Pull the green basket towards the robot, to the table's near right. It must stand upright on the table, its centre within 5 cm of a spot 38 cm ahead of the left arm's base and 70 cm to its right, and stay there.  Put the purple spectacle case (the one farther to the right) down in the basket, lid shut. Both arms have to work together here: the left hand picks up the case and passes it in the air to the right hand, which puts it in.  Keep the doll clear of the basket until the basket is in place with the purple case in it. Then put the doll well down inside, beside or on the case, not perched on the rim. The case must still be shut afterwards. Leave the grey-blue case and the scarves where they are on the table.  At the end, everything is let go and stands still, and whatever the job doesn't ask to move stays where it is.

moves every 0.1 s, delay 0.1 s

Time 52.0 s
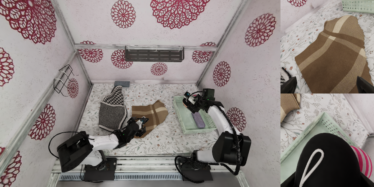C550 R605682378492578562565457562084 L506698348543548577571534439092

R497539512504497499490
R497540516505497499490
R497528517505498499490
R498524517506498499490
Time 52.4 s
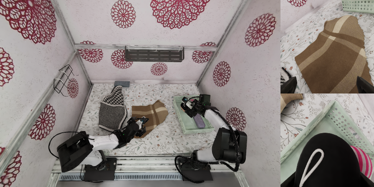C550 R604696377492579561565458564084 L506698348543548577571534439092

R497523517506498499490
R497526514505498500490
R496528511503498500490
R497520510504498500490
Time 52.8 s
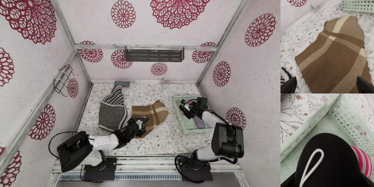C550 R605705379491578562565457563084 L506698348543548577571534439092

R497514511505499499490
R497507510504499499514
R497504509503499500509
R497502507502499500508
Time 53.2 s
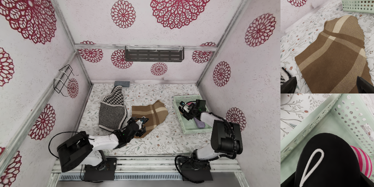C550 R604709380491577564564455562088 L506698348543548577571534439092

R497504505
R497505503
R497506503
R498499497
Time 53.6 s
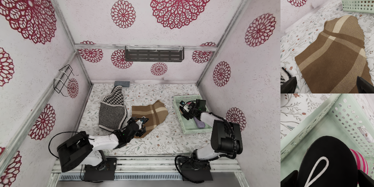C550 R604708381491575565564454562092 L506698348543548577571534439092

R498492492
R499477486
R499464481
R500457480
R501454482
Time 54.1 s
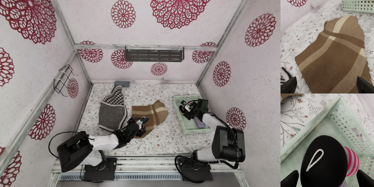C550 R604699378491574567563452561092 L506698348543548577571534439092

R500461485496499501500
R499469486494499501500
R498487489493499501500
R498498491494500501500
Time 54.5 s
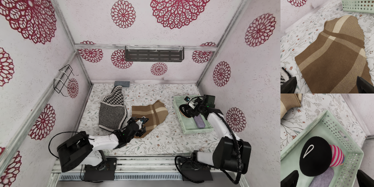C550 R605684375491573568563451560092 L506698348543548577571534439092

R498504493495500501500
R499503496497500501500
R499501498
hold
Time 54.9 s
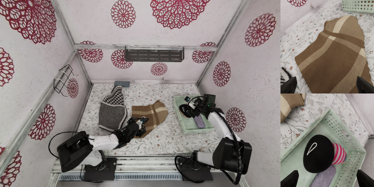C550 R605685374491575566563453562092 L506698348543548577571534439092

hold
hold
hold
hold
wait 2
